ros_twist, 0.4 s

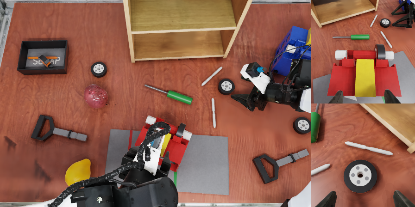R 408 -246 34, 43 70 -57, 86 -51 1, 73. L 172 21 179, 73 -32 -61, -38 -92 2, 52. Camera 22 22 855, 37 0 -93, 0 -100 0

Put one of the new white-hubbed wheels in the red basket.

right_twist: {linear: {x: -0.001, y: 0.001, z: -0.002}, angular: {x: 0.00, y: 0.00, z: 0.00}}
right_gripper: {position: 0.074}
left_twist: {linear: {x: -0.001, y: 0.000, z: -0.001}, angular: {x: 0.00, y: 0.00, z: 0.00}}
left_gripper: {position: 0.052}
